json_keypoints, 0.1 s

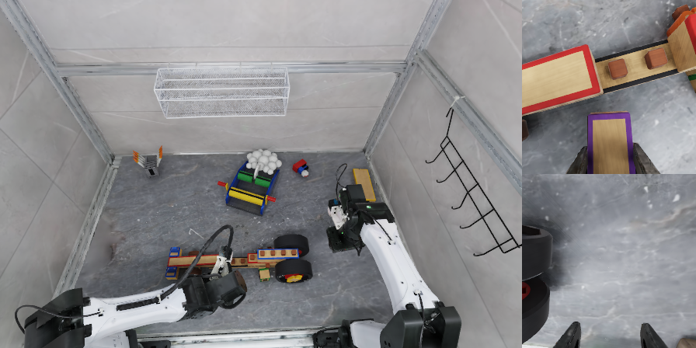R 249 -298 143, 14 1 -99, 16 -99 1, 45. L 178 54 62, 50 -13 -86, -25 -97 0, 31. Camera -67 -30 912, 61 -4 -79, -5 -100 2
{"right": {"points": [232.6, -298.6, 262.2, 244.5, -265.6, 142.9, 254.5, -329.5, 143.8]}, "left": {"points": [118.1, 69.4, 165.0, 171.4, 29.3, 62.1, 184.3, 78.7, 62.2]}}

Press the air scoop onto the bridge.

{"right": {"points": [232.6, -298.6, 262.4, 244.6, -265.3, 143.2, 254.7, -329.9, 144.1]}, "left": {"points": [116.3, 73.3, 225.3, 169.6, 48.0, 120.4, 175.8, 67.0, 120.8]}}
